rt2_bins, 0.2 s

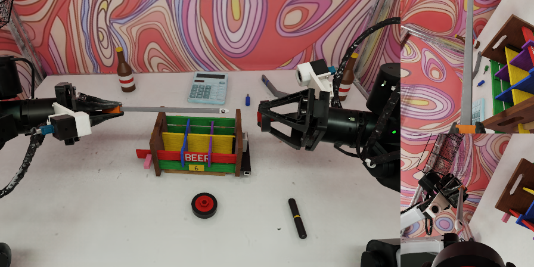R 222 -137 210, 29 96 -4, 42 -17 -89, 54. L 263 134 202, 31 -94 -14, -42 0 -91, 14. Camera -127 -34 495, 74 2 -68, 0 -100 -3

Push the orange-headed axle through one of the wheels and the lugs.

0 128 128 128 128 127 129 220 128 128 128 128 128 128 255
